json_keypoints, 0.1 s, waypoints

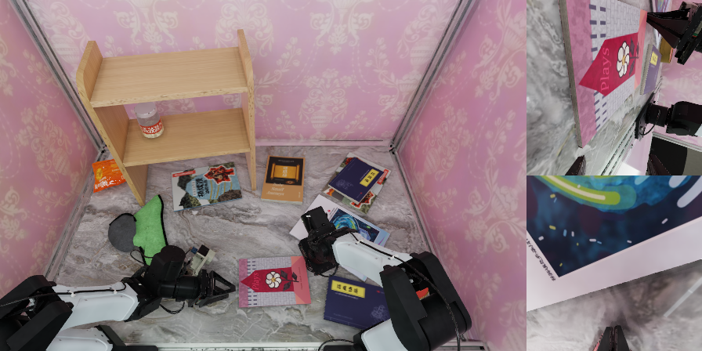R 266 -193 14, 28 13 -95, -87 -39 -31, 0. L 153 38 57, 6 -89 -46, 4 -46 89, 45. Camera -121 -53 877, 63 0 -78, 0 -100 0
{"right": {"points": [232.0, -207.9, 128.0, 274.3, -189.0, 16.9, 257.0, -196.9, 10.7]}, "left": {"points": [145.8, 144.1, 112.2, 154.3, 22.8, 86.2, 151.5, 52.6, 28.1]}}

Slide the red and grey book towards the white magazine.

{"right": {"points": [246.1, -167.4, 126.3, 283.8, -141.7, 14.9, 267.4, -151.4, 8.9]}, "left": {"points": [145.5, 143.5, 111.0, 154.7, 22.6, 83.0, 151.1, 53.7, 25.0]}}
